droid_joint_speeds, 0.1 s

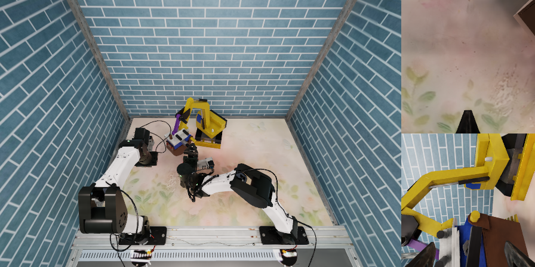R joints 66 129 77 46 72 97, 355 95 163, 99 -11 -4, -4 1 -100, 82. L joints 0 81 61 -54 0 0, 300 305 128, 28 0 -96, 0 -100 0, 0. Camera -130 62 874, 64 -1 -77, 0 -100 1

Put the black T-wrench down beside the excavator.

[0.00, 0.00, 0.00, 0.00, 0.00, -0.02, 0.57, 0.00, 0.00, 0.00, 0.00, 0.00, 0.00, 1.00]
